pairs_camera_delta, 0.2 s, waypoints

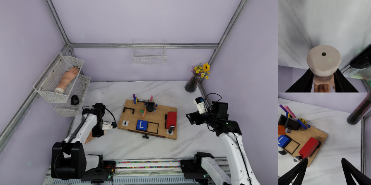R 340 132 760, -24 -7 97, 95 -24 21, 80. L -270 267 810, -19 64 75, 26 77 -59, 46. Camera 883, 1 -63 -77

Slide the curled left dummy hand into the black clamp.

R: position x=+0 y=+0 z=+0 grip=+1 | L: position x=+0 y=-4 z=-13 rotation rx=-0.6 ry=-0.1 rz=+0.1 grip=-46
